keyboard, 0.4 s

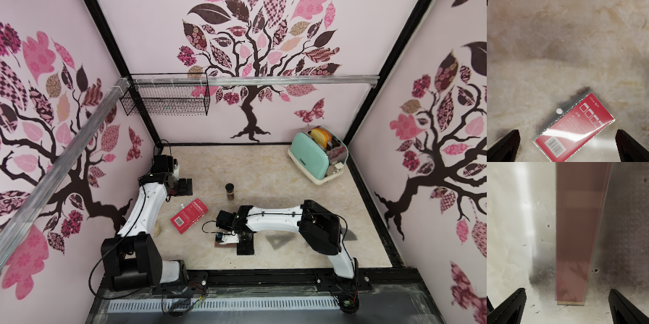R 3 856 271, 3 100 -1, -2 1 100, 79. L -282 716 451, -4 89 45, 100 0 10, 92. Camera 881, 0 76 64, 100 1 0

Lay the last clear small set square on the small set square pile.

R> d44 r3 w35 q7
